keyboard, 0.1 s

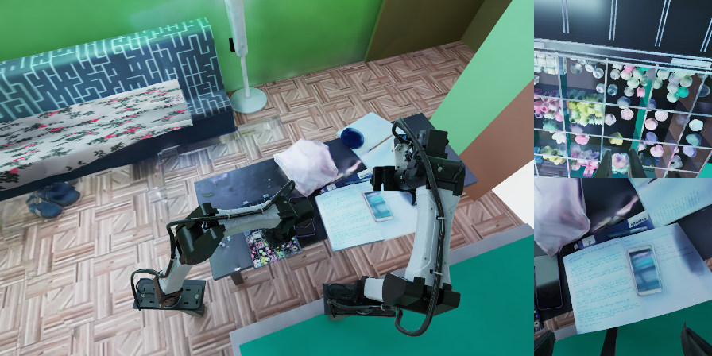R 341 683 410, 0 88 47, 100 0 -1, 92. L 29 955 324, -3 100 -1, 90 3 44, 11. Camera 993, -1 85 52, 100 1 0

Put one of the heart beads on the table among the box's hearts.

L> x11
